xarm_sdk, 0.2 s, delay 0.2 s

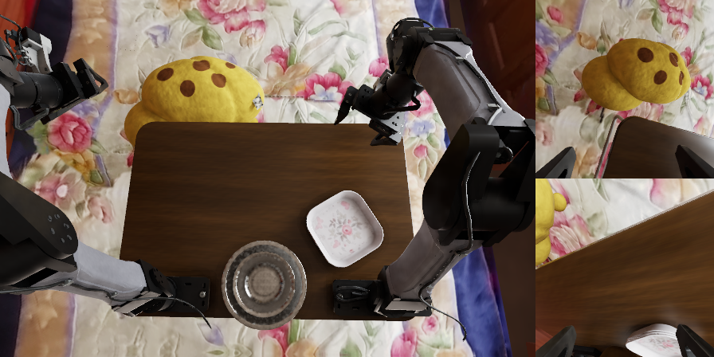R 351 -184 539, -11 29 -95, -43 -88 -22, 92. L 392 388 609, 48 -13 -87, 32 -90 31, 92. Camera 52 1 1187, 27 1 -96, 2 -100 -1
right.set_servo_cartesian([350.9, -183.6, 538.8, -166.9, 12.6, -23.0])
right.set_gripper_position(849)
left.set_servo_cartesian([392.3, 388.2, 609.1, 160.3, -22.8, 27.3])
left.set_gripper_position(850)

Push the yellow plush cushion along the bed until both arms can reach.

right.set_servo_cartesian([411.5, -178.6, 538.6, -163.3, 14.9, -34.3])
right.set_gripper_position(850)
left.set_servo_cartesian([435.3, 418.0, 578.4, 152.9, -22.1, 35.0])
